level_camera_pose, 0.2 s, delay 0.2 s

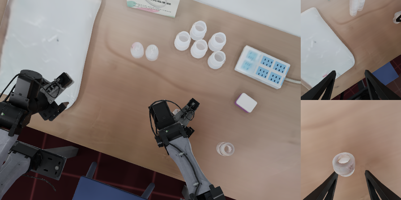R 88 1382 37, 19 96 19, 78 -3 -63, 65. L -281 1246 122, 36 89 28, 62 -1 -78, 69. Camera 1412, 0 100 9, 100 0 0
R522846259519596519578497437065 L430811280536589528562499422069

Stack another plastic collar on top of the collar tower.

R520848262515597518579499439066 L430812280536589528562499422070
